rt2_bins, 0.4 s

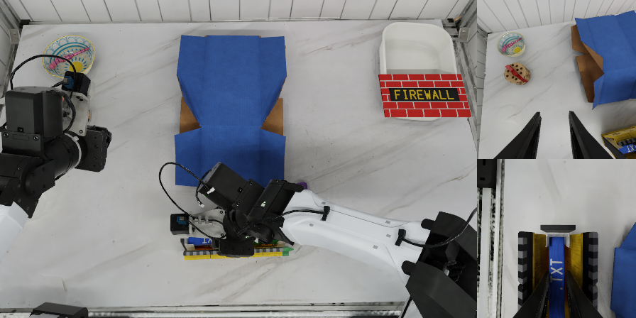R 176 47 59, -2 43 -90, 100 4 0, 25. L 324 256 198, 62 -11 -77, -18 -98 0, 41. Camera -7 6 846, 40 0 -91, -1 -100 0

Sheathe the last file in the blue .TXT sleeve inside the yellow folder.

0 130 122 158 127 129 130 187 128 128 128 128 128 128 139
